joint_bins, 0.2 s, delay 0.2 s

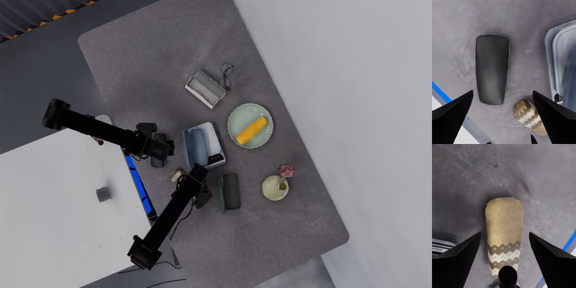R joints 33 117 89 -72 -1 101, 288 -116 41, -17 -6 -98, -92 -36 19, 74. L joints -43 97 76 -62 -1 -109, 245 81 92, 7 -8 -99, 91 -40 9, 87. Camera 440 -56 1147, 3 6 -100, 92 -40 1

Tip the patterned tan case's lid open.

128 128 127 129 128 128 191 128 127 127 128 129 129 254
